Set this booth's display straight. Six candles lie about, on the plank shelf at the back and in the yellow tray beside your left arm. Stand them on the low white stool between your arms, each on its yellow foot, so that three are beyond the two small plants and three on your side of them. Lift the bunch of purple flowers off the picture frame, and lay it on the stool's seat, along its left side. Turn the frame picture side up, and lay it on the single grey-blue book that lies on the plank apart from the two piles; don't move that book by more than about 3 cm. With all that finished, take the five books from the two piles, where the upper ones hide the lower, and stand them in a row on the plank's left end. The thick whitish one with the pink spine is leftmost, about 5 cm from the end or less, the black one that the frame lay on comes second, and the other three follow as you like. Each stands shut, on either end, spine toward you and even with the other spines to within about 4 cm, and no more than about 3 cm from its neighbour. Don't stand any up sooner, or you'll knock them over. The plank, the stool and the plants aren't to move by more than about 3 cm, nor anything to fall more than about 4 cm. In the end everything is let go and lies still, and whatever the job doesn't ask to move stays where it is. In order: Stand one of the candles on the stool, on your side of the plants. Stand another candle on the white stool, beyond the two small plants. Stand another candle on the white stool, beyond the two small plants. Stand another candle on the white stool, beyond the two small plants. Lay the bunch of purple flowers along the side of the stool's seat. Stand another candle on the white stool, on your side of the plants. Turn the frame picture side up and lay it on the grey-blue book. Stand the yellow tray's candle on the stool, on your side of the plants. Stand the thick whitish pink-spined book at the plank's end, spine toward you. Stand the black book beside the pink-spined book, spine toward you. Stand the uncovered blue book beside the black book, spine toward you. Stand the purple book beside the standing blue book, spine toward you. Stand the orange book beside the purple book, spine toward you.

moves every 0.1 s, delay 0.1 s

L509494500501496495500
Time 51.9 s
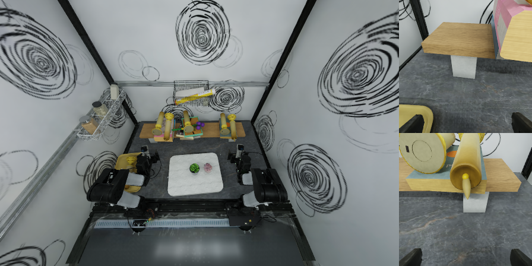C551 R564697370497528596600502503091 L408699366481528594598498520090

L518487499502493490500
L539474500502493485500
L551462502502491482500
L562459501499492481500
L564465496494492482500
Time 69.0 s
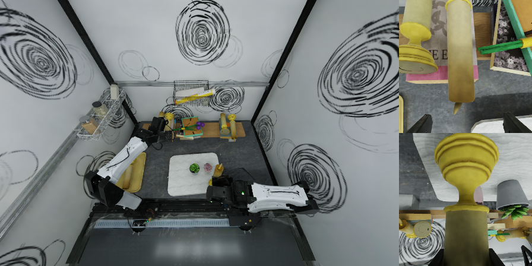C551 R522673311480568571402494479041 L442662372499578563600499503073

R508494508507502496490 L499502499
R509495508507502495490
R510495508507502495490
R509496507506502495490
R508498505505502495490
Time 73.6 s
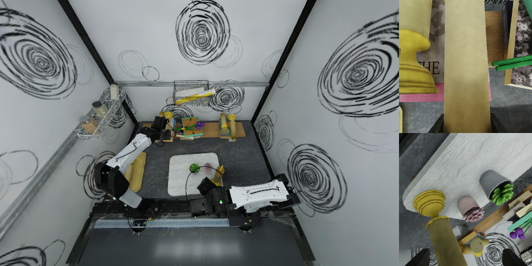C551 R509667299494580560430453554074 L440669381497579561600501504040

R480489532491547521500 L501485497504499499490
R485489538492547521500 L500490499
R489489542493547521500 L499497500
R495490545494546521500 L498501501
R500491547494546520500 L498502501
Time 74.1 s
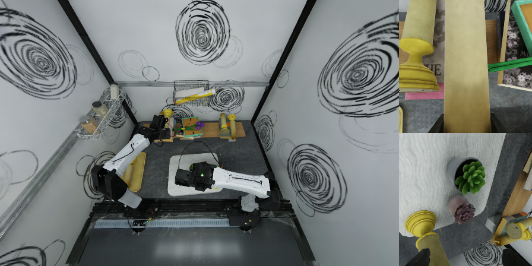C551 R501663315506585553489448585074 L440664380498577564600500504040

R511492551494545520500 L499502501
R518493554494544521500 L499502501
R532495555495543521500 L500502500
R539496556496542522500 L500502500
R545497556498539523500 L500502500
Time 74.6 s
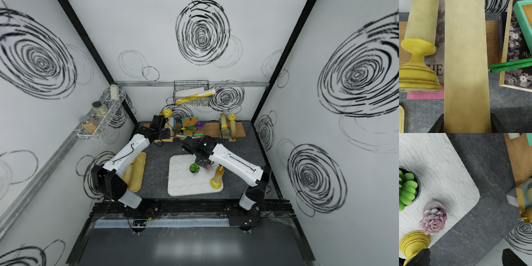C551 R510660339514590542551457575074 L440664380497576564600500505040

R547497557500537524500 L500502500
R549498556503534524500 L500502500
R550498555505532524500 L500502500
R551500554507530524500 L500502500
R552503554508528524500 L500502500
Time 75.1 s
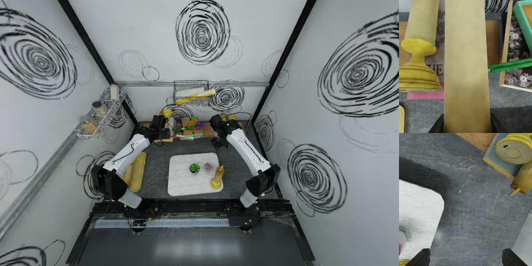C551 R536661361512593535590475536074 L440664380497576564600500505040

R553509555508526522500 L500502500
R552515556508524521500 L500502500
R542523552508519516500 L500502500
R533527548508514512500 L500502500
R516525538507507508500 L500502500
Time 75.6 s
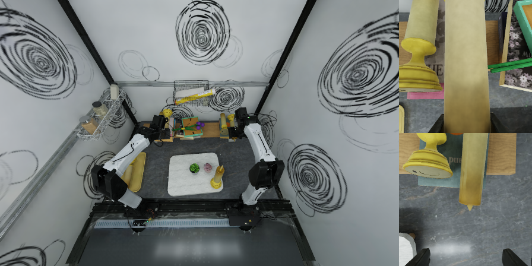C551 R561667379507593537600494498074 L440664380497576564600500505040

R503521532507502506500 L500502500
R498512523506500504500 L500502500
R498504517505500503500 L500502500
R499499513505500503500
R499499511504500503500
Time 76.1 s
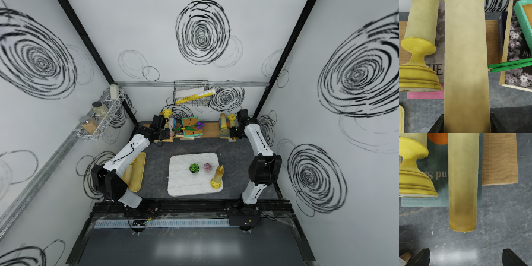C551 R564674385505592539600497495074 L440665380497577564600500505040

R499499509503500502500
R499499508503500502500
R500500507
R500500505
R500501503
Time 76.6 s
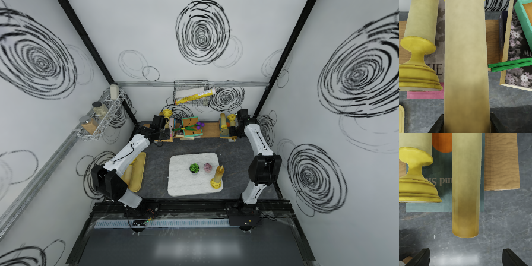C551 R563673387503591542600499495074 L440665380497577564600500505040

hold
hold
hold
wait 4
L509491491497496488490
L518482481494492476490
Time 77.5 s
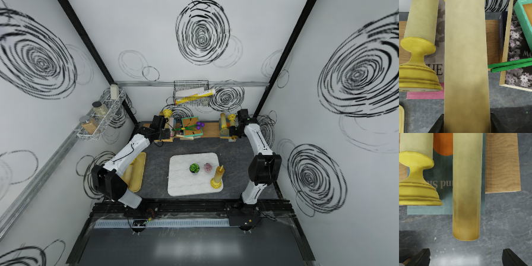C551 R563674388502590543600500495074 L440665380497577564600500505040

L528464466490487463490
L535447453487484455490
L538437443483482451490
L538435435479481450490
L535446436473480452490
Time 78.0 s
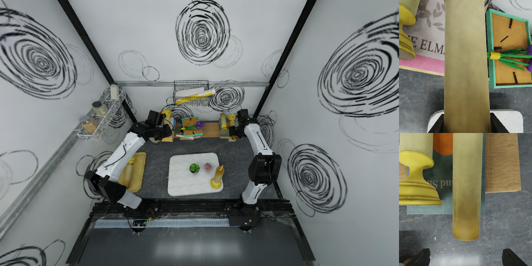C551 R563674388502590543600500495074 L451650370522578558588458523040

L534457437467481454490
L532472445461482458490
L531481452458484461490
L532494462453486466490
L532503468450487469490
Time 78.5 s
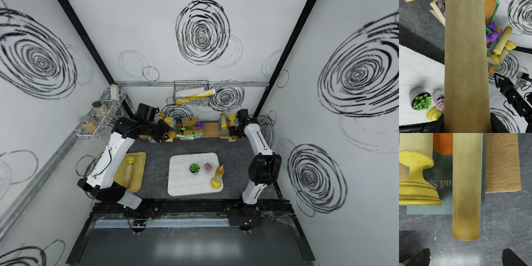C551 R563674388502590543600500495074 L463632354552574542547433558040

L532507474448489471490
L532507476447491472490
L531509481448494474490
L531511484449496476490
L525522488457498482490
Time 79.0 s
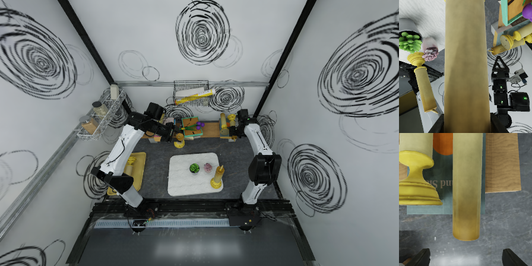C551 R563674388502590543600500495074 L475637350572568509520466592040

L519534491465499488490
L511533493476500492490
L507526496486500494490
L504510497492500494490
L502499496495500495490
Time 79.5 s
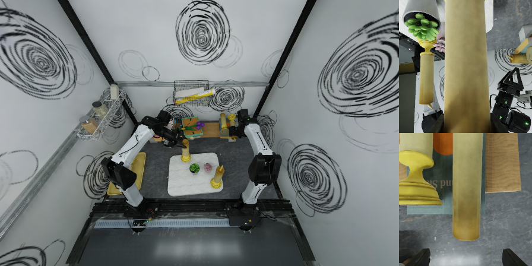C551 R563674388502590543600500495074 L480652349578562490516496599040

L501492494496500495490
L500492493495500496490
L499493491494500496490
L499492490494500496490
L499494491495500497490
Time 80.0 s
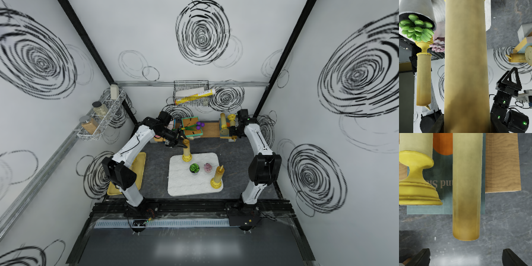C551 R563674388502590543600500495074 L481652350580559490516495599040

L499495492496500498490
L499495493
L499496495
L499499498
hold
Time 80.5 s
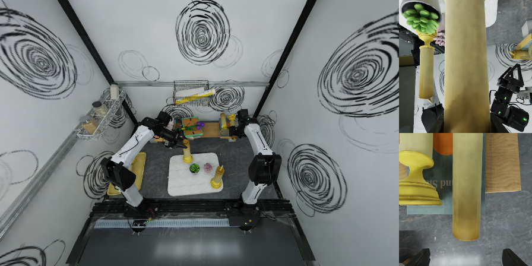C551 R563674388502590543600500495074 L481650348582557488516498599040

L499502501
L500502501
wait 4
R500510505 L500506499
R501520510501501500500 L499512498
R501528516 L499515497
R501529521503501500500 L500512500
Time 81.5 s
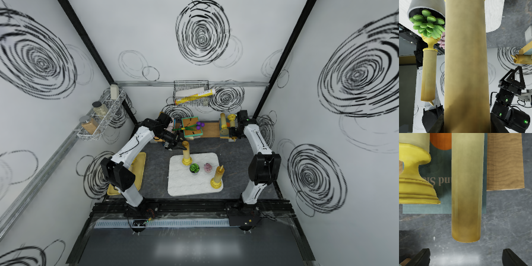C551 R563678388502591541600500495074 L480654347581557486516502599040

R501522523505500500500 L501507502504500499490
R501515522506500500500 L501506503504500499490
R501509520506500500500 L502506505503500500490
R500507518505500500500 L502506505
R500504513504500500500 L502505505502500501535
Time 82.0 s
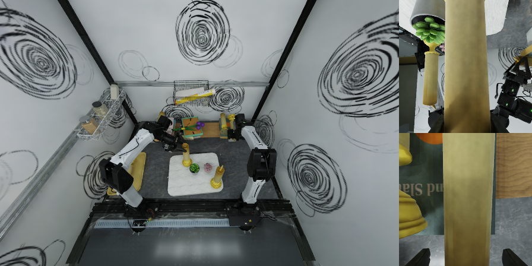C551 R563688392502591540600500494074 L480656346581556486516501599040

R500502510504500500500 L501505505502500501535
R500499508504500500500 L501505504502500501523
R500498507503500500500 L501506504
R500497507503500500500 L501505503
R500497506 L500504503
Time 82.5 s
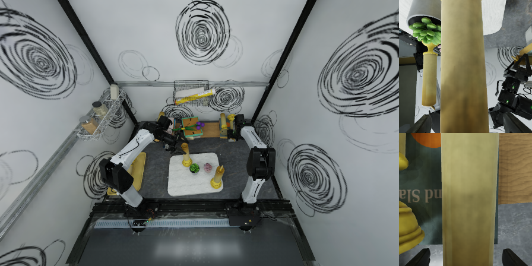C551 R563689394502591541600500494074 L480657346582556487516499599074

R500497506503500500460 L500504502
R500498504502500500460 L500503501
R500499503501500500469 L500503501
R500499501501500500485 L500503501
R500499501501500500485 L500502501
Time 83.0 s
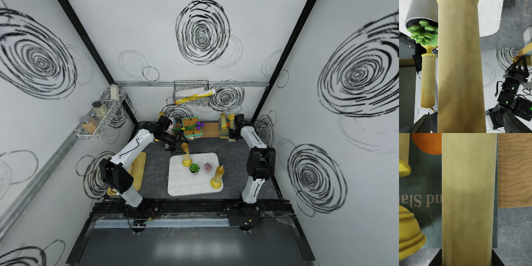C551 R563689395502590543600500494041 L480657347581557488515498599074

R500499501500500500485
L491494501502502500500
L481487502505504499500
R500493499 L466477505508504501500
R500487497 L456470506511504502500
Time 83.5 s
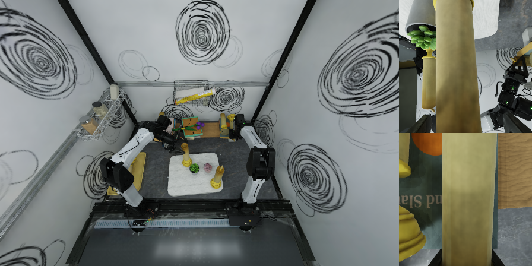C551 R563689395502590543600500494040 L477656349581558489517495598074

R500477494 L452478505520506509500
R500468492 L451491504529508517500
R500464492 L455501504536511522507
R500464490 L457498506542512523507
R500471490 L458494507545514525507
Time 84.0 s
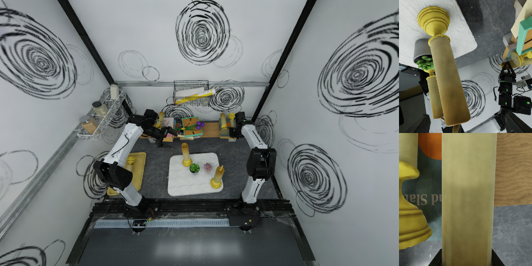C551 R563684395502591542600500494040 L460652354572570503526470592078

R500477491 L460495512547515526500
R500480492 L461497518546516529505
R500480494503500500490 L461498521545516531500
R500479496504500500490 L461496524544516533505
R500481497504500500490 L461494525544516535500
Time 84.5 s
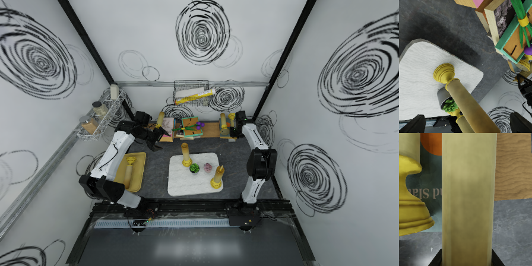C551 R563682393502591540600500494040 L447654356550582528556445562087

R500486499503500500490 L461492526543516538500
R500495500 L461490527541515540500
R500502500 L461489529539514542500
R500505500 L461487531538513544500
R500505500 L464488533535512544500
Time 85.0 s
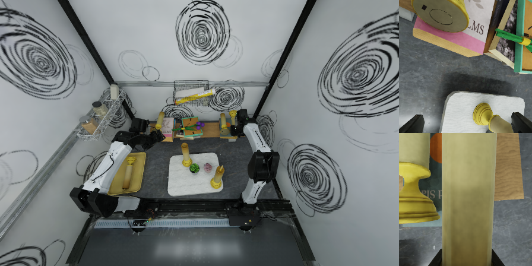C551 R563676392502590544600500494040 L434659361522581554588459526089

R500504500 L468486535533510544500
R500504500 L476489541530507534500
R500504501 L484491544527504525500
R500504500 L490489542522502514500
R500504500 L493488540517500507500
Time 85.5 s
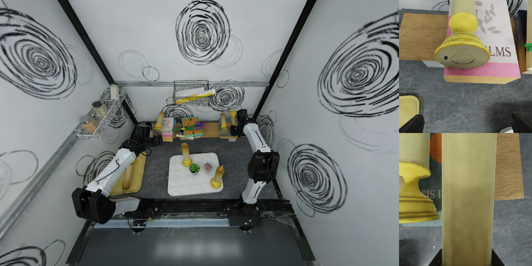C551 R563676392502590544600500494040 L425667371498570571600496506089

R500504500 L496485530513499503500
R500504500 L496483519511498501500
R500504500 L496481512510498501500
R500504500 L495482509509498501500
R500504500 L495484507507498500500
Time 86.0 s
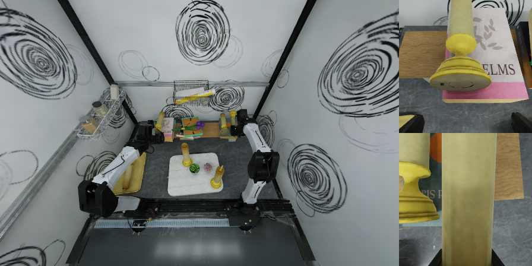C551 R563676392502590544600500494040 L425667378497565576600500504089

R500504500 L495485506507498500500
R500503501 L496487505506499500500
R500502501 L498489503504499500500
L499492501
L499494500
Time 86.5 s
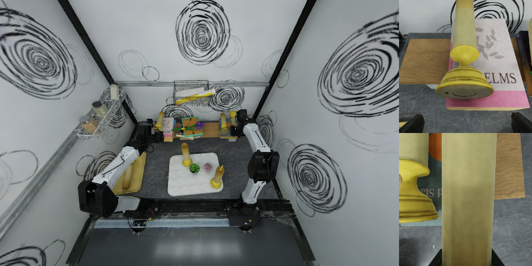C551 R563677392502590543600500494040 L424665380495561579600500506089

L500494499
L500495500
L500495500
L500497500
L500498500
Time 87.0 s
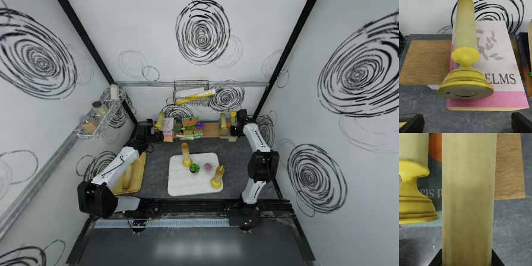C551 R563677392502590543600500494040 L424664379495560580600500506089

L500498500
hold
hold
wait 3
R489488496500503511490
R478476493500507522490
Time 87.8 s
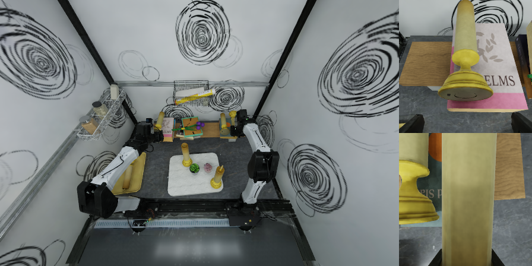C551 R563677392502590543600501494040 L424663380495560580600500506089

R461456484498509535490
R449438477497510543490
R435434468492509547490
R426436458486507549490
R420442451480505548490
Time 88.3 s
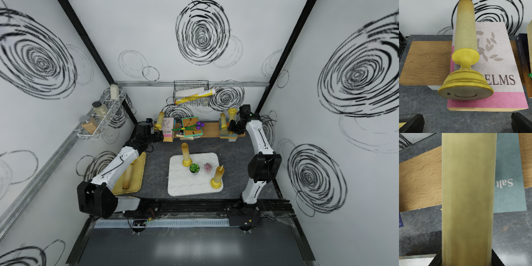C551 R550664389471586542590540481040 L424664379495560580600500506089

R414445448475504547490
R417450446469506544490
R423454447464508541490
R438463451459512535490
R450471454455515530490
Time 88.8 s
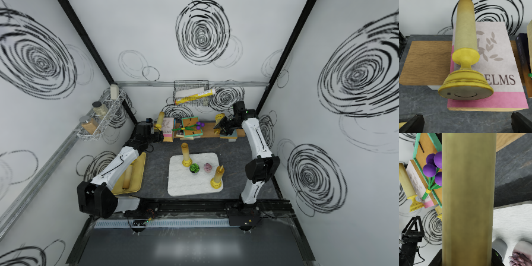C551 R522650375433571522558569455040 L424664379495560580600500506089

R461475457452517524490
R466478459450518521490
R467478458448516520490
R465478458448513521490
R464481458450508521490
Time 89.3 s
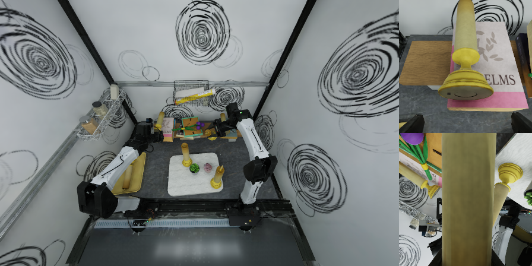C551 R508645364418558503526542413040 L424664379495560580600500506089

R463480459454504521490
R469488467469500518490
R475497474480498515490
R485503482491497511490
R491504487497498508490
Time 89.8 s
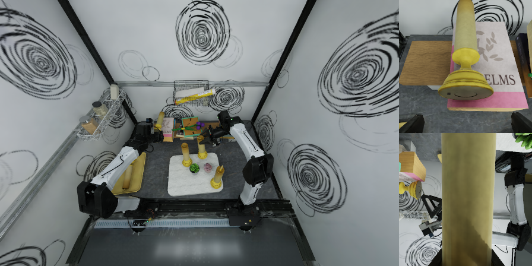C551 R497651355410541485516501401040 L424664379495560580600500506089

R495495490500498507490
R496487489501498506490
R496480488502497506490
R497480486501497506490
R498482485500497505490
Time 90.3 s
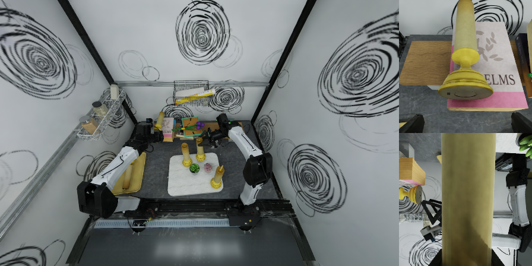C551 R496655356409539486516500401040 L424664379495560580600500506089

R498482485500497505490
R498485487499497504490
R499492490498498502490
R500498495
hold
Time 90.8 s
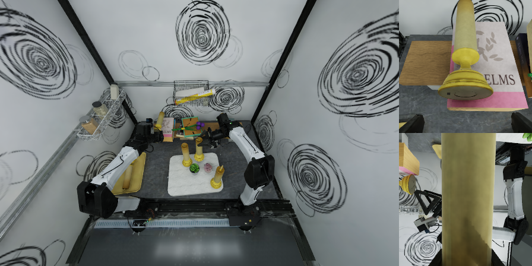C551 R495650352408534484518502402040 L424664379495560580600500506089

hold
hold
hold
hold
hold
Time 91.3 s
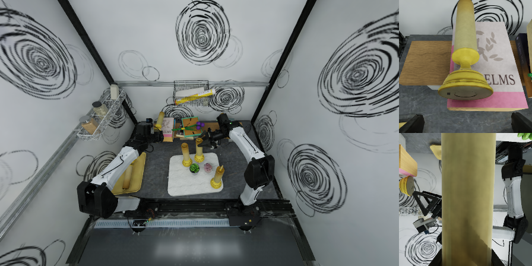C551 R495650352408534483518500402040 L424664379495560580600500506089

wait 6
R500502501
R500502501
R500508500 L500507509501502500500
R500514498 L500513518502503501500
R500518498 L499519526502503501500
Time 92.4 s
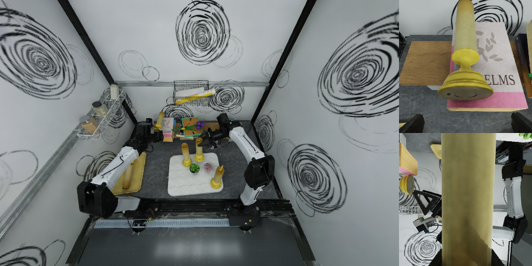C551 R495650352408534483518501402040 L423663380496560580600500505089

R501519497 L500526530
R500513498 L500527527
R500511498 L501521523
R500506498 L501515519
R500503497 L501512518502500500500
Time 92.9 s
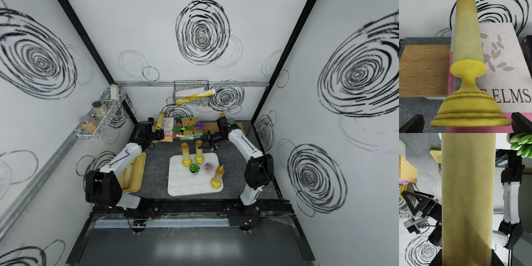C551 R495656352408534483518500402040 L422670388496560580600500504089

R501503497500500500535 L501509514
R501503497500500500535 L502506510
R501503497500500500524 L501505507
R501504497 L502504506
R501502497 L502505505
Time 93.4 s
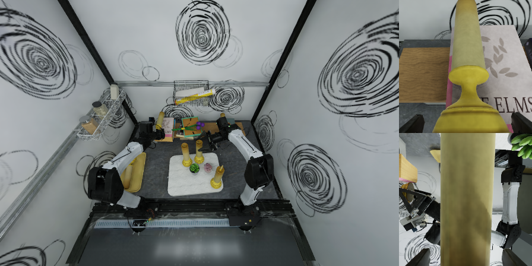C551 R495657352408534483518500402074 L422671391496558581600500504089

R500500498 L502506505
L501506504499501500464
L501504503499501500464
L501501502500500500481
L500500501500500500484
